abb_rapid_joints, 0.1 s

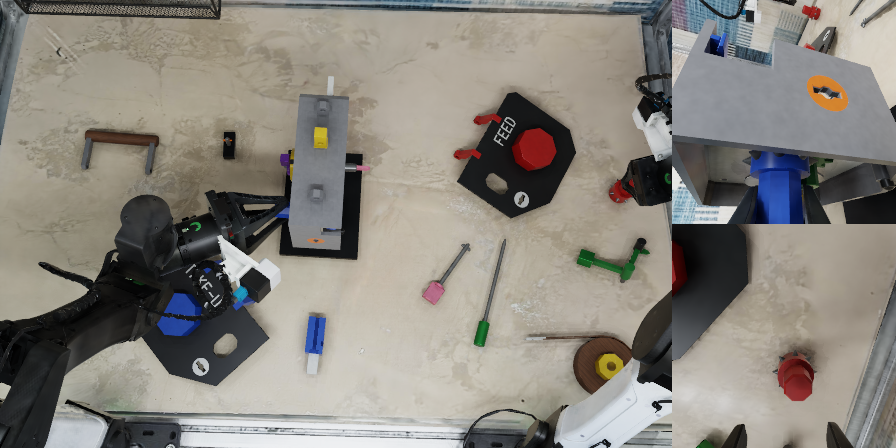R joints -27 113 91 -53 -11 -42, 403 -468 100, 30 6 -95, 28 -96 3, 46. L joints -19 90 27 49 44 84, 318 71 159, 44 -88 -16, -31 2 -95, 22. Camera 33 -11 1002, 30 0 -95, 3 -100 1
T_ROB_R: MoveAbsJ [-26.9,113.2,90.8,-52.9,-11.0,-41.6], vmax, fine, tool0;
T_ROB_R: g_MoveTo 46.3;
T_ROB_L: MoveAbsJ [-19.4,89.6,27.2,49.5,43.7,83.6], vmax, fine, tool0;
T_ROB_L: g_MoveTo 21.9;

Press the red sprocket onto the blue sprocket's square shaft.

T_ROB_R: MoveAbsJ [-27.3,115.0,91.5,-53.3,-9.8,-40.8], vmax, fine, tool0;
T_ROB_R: g_MoveTo 46.0;
T_ROB_L: g_MoveTo 0.0;
